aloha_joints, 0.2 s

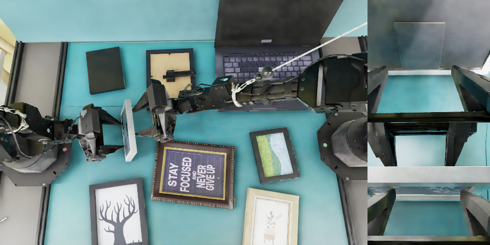R joints -12 35 4 119 23 -130, 68 165 90, -15 89 -44, 99 16 -1, 65. L joints 17 -5 84 10 -39 -2, 46 224 34, 11 -75 -65, -99 -15 0, 65. Camera -161 32 830, 29 0 -96, -2 -100 0
[0.291, -0.089, 1.474, 0.176, -0.682, -0.042, 1.00, -0.207, 0.614, 0.066, 2.082, 0.403, -2.276, 1.00]

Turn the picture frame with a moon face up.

[0.292, -0.009, 1.397, 0.183, -0.703, -0.056, 1.00, -0.210, 0.567, 0.163, 2.163, 0.426, -2.357, 1.00]
